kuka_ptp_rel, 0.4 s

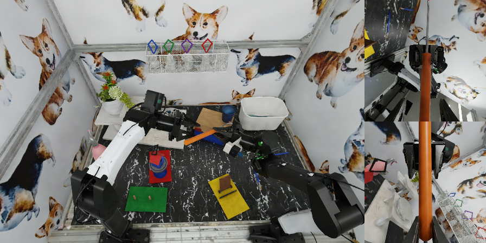R joints 18 80 37 61 -51 -51, 308 -65 308, 33 93 18, 36 -30 88, 16. L joints -22 94 93 -46 65 -69, 293 15 337, -9 -95 -31, 36 -32 88, 43. Camera -129 67 884, 65 -1 -76, -3 -100 -1

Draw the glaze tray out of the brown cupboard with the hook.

R: PTP_REL {A1 0.00, A2 -0.02, A3 -0.01, A4 0.00, A5 0.00, A6 0.12}
R: GRIP(0.0)
L: PTP_REL {A1 -3.54, A2 0.12, A3 -2.51, A4 7.61, A5 -2.96, A6 -5.13}
L: GRIP(42.2)
